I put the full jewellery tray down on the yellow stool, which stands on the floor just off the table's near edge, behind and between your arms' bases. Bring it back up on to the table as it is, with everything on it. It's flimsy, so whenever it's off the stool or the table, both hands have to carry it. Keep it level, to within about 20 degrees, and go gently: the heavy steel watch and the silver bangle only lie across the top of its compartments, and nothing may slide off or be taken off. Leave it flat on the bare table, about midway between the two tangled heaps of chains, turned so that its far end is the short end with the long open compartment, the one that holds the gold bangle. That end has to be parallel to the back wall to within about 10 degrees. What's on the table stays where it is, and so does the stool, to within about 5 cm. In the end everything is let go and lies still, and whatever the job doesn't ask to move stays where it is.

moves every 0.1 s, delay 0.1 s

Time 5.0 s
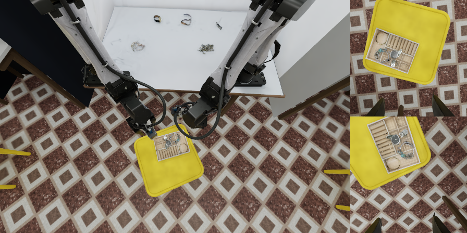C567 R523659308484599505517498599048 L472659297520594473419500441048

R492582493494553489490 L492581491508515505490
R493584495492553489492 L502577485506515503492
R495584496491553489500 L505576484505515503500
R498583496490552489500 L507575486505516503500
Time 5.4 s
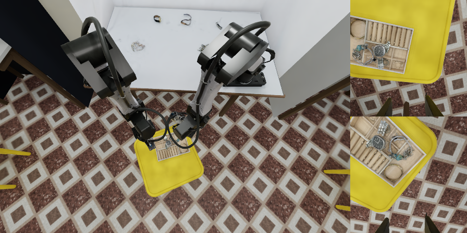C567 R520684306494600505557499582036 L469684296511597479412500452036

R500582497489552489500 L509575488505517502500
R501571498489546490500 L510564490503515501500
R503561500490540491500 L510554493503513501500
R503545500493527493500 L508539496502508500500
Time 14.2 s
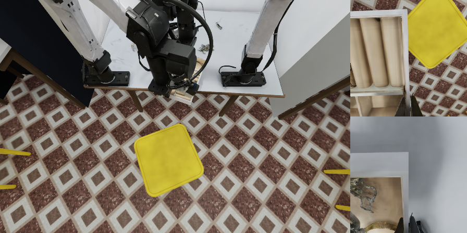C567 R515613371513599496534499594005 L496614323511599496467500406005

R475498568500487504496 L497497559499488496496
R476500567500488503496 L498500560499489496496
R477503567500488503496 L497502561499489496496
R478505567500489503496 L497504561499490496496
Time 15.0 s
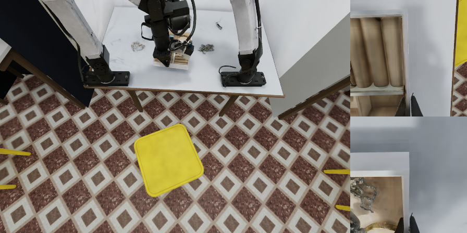C567 R502621419513599498511500599005 L494621367513599498489499401005

R487519547500493503496 L498520544500493497496
R490521540500494503496 L498521536500494497496
R494521527500496502496 L499520524500496498496
R496520520500497502496 L500519517499497498496
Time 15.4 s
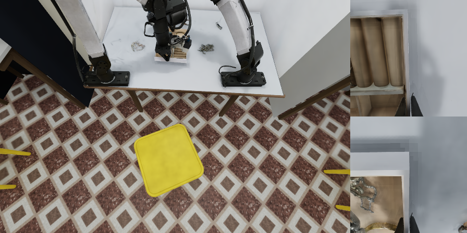C567 R499629433513599499506500600005 L494629381514599498494499400005

R498515511 L499515509500497498496
R497511507500498502496 L497511505
R496507503499498502496 L497506502
R497507502498498502496 L496505501
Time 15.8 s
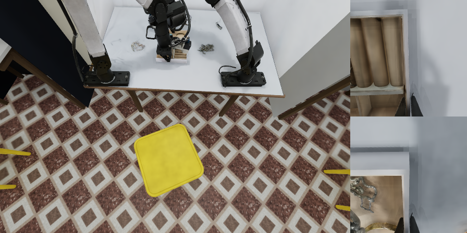C567 R499632435514599500506499600005 L494632383515599499494500400005

R497507502498498502496 L496505500
R496507502499498502496 L496505500
R497507502499498502496 L496505500
R497507502498498502496 L496505500
R497507502498498502496 L496505500
R497507502499498502496 L496505500
R497507501 L496505500
R497507501 L496505499
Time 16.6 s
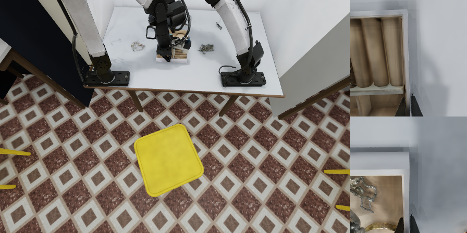C567 R499632435513599500505499600005 L495632383516599499494500400005

R497505501498499502514 L496504499499498500514
R497504501498499502508 L496502499499498500508
R498501500498499501519 L495500499499498501519
R500495498499499500512 L495498497498499501512
R498489500499499500511 L498492498499499501511
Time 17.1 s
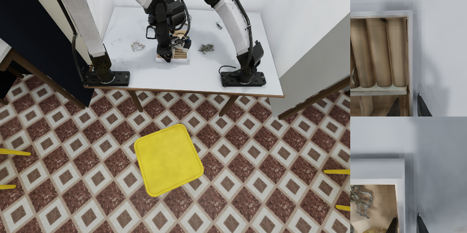C567 R498633437511599500505500600026 L495633384517599499496500400025

R496483501 L501485499
R497467501500500501500 L502466499
R500453499501500502500 L504448501
R518445499502500503500 L490436503502499495500
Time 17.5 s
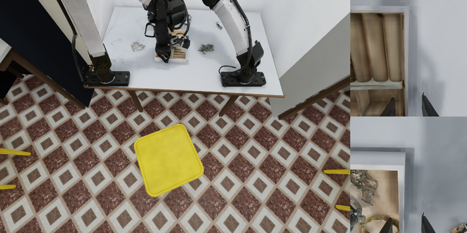C567 R498627437512599499504501600030 L492629382510599496496497400029

R535442499502500503500 L476432504503499493500
R558446499501500502500 L455446503503500493500
R570450501 L445460502503503493500
R576462500 L437475498502505495500
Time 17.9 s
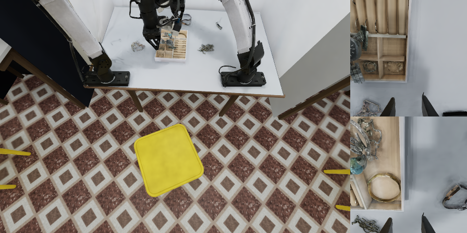C567 R511616437512599498506502600030 L480611384513599498501498400029

R577471498501497501500 L433485493500506498500
R573476497500496500500 L448490492500508498500
R569477497501495500500 L462492493501509498500
R555479497502495500500 L481496493500509498500
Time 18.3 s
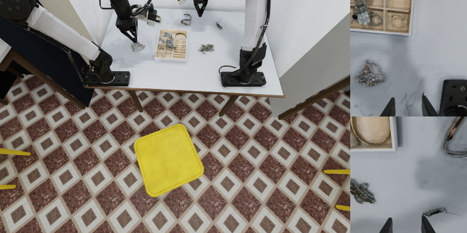C567 R539609438511599496509503600030 L457605385515599500504499400029

R544481496502495500500 L492499493500508499500
R525484495503495500500 L498500493499506499500
R513487495503496500500 L499500492499504499500
R505488494503497500500 L499500493499503499500
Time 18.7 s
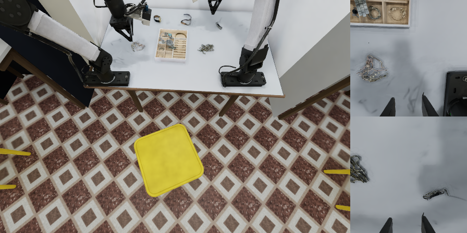C567 R548607438510599496507503600030 L456604385515599500499500400029

R504489494502498500500 L499500493498503499500
R504488494 L500500494
R504488494 L500500496
R504489496 L500500498
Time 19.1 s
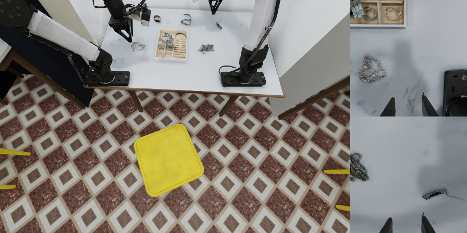C567 R549606438510600498505502600030 L455604384516599498496499400029

R503494497
R502499498
R501501498
hold
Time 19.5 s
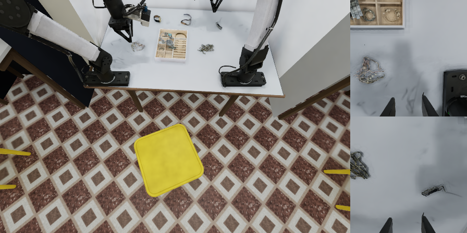C567 R549604437509600499504500600030 L455604384516599498496499400029

hold
hold
hold
hold
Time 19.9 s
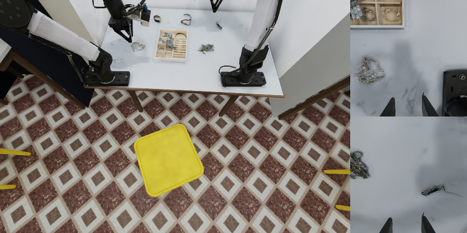C567 R549604437509600499504500600030 L455604384516599498496499400029

hold
hold
hold
hold
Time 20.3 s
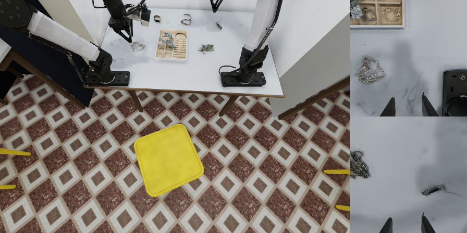C567 R549604437510600499504500600030 L455604384516599498496499400029

hold
hold
hold
hold
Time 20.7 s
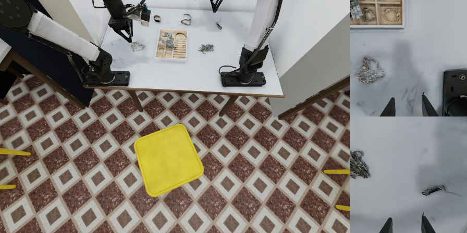C567 R549604437510600499504500600030 L455604384516599498496499400029

done
